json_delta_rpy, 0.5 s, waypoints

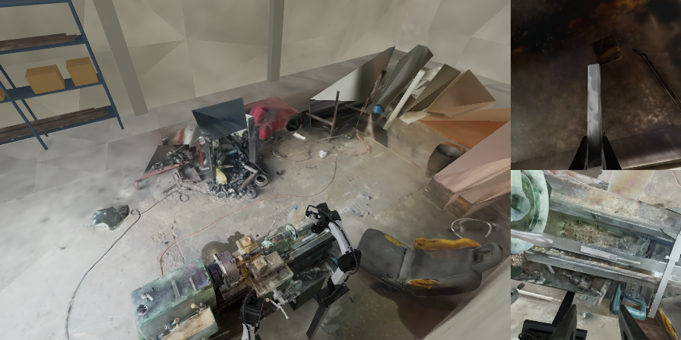R 305 -373 406, 35 2 -94, 24 -97 6, 38. L 170 213 42, 42 2 -91, -33 -93 -17, 11. Camera -287 427 1765, 63 -38 -68, -51 -86 0

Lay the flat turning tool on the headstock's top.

{"right": {"position": {"x": 38.4, "y": -36.6, "z": -73.1}, "rotation": {"roll": -6.7, "pitch": 12.2, "yaw": 26.6}, "grip": 0.40}, "left": {"position": {"x": -5.3, "y": 3.4, "z": 142.1}, "rotation": {"roll": -4.8, "pitch": 1.8, "yaw": -0.2}, "grip": 0.00}}
